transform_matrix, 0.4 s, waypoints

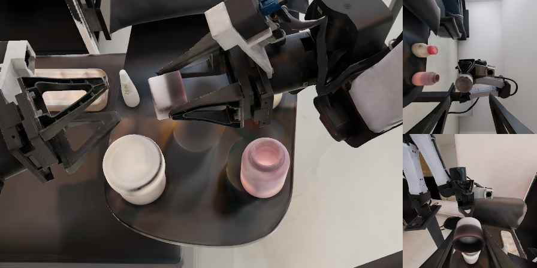R 264 -31 842, 9 100 -1, 100 -9 -3, 43. L 269 45 854, 13 -99 0, -2 0 100, 65. Camera -5 9 1328, 40 -9 -91, -32 -95 -5
right matrix: 0.030 0.996 0.088 0.264 0.004 -0.088 0.996 -0.031 1.000 -0.029 -0.007 0.842; gripper: 0.043
left matrix: 0.991 -0.020 0.133 0.269 0.133 0.001 -0.991 0.045 0.020 1.000 0.004 0.854; gripper: 0.065

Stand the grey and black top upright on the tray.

right matrix: 0.018 0.997 0.072 0.260 0.003 -0.072 0.997 -0.032 1.000 -0.017 -0.005 0.845; gripper: 0.041
left matrix: 0.992 0.027 0.127 0.265 0.127 0.000 -0.992 0.042 -0.027 1.000 -0.004 0.844; gripper: 0.066
